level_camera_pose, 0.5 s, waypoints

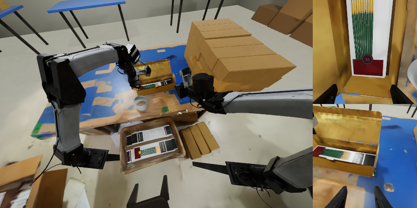R 119 399 373, -38 43 82, 91 0 42, 43. L -147 441 448, 15 97 16, 20 13 -97, 83. Camera 528, -4 85 52, 100 4 0
R530600343462543582591500542043 L463610362515597516520513403083

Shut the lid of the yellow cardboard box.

L466591364543586527520520404083
